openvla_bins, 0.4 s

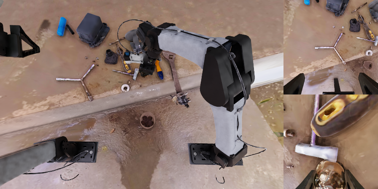R 9 -125 621, -26 33 91, 14 -92 37, 50. L -334 -125 321, 2 -11 99, 100 3 -2, 92. Camera 786, -1 -37 -93

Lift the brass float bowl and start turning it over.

128 128 127 128 128 129 112 128 128 128 128 128 128 255
